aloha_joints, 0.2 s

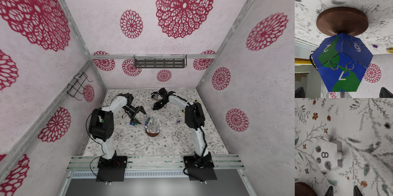R joints 25 133 110 -52 -32 -12, 418 -10 64, -2 57 -82, 66 -61 -44, 26. L joints -14 110 84 -75 52 -76, 277 97 146, -31 -73 -61, 92 -39 1, 93. Camera -56 59 799, 64 0 -77, 0 -100 0
[-0.251, 1.921, 1.463, -1.317, 0.908, -1.318, 0.99, 0.428, 2.313, 1.912, -0.906, -0.564, -0.212, 0.28]

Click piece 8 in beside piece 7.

[-0.251, 1.921, 1.463, -1.317, 0.908, -1.318, 1.00, 0.437, 2.313, 1.906, -0.864, -0.584, -0.195, 0.26]
